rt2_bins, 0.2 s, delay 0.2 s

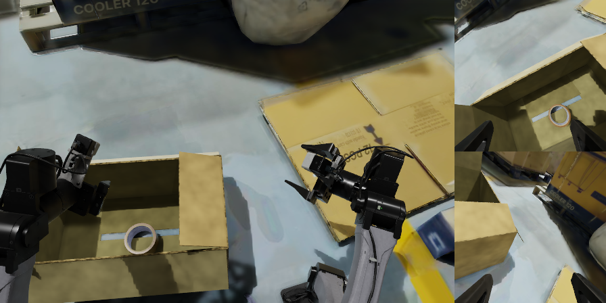R 232 -280 376, 76 60 -26, 65 -65 39, 87. L 311 175 415, 67 -28 -69, -57 -78 -24, 84. Camera -92 -17 1061, 50 -14 -85, -28 -96 0

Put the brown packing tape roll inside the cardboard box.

0 128 128 128 128 128 128 10 128 128 128 128 128 128 20
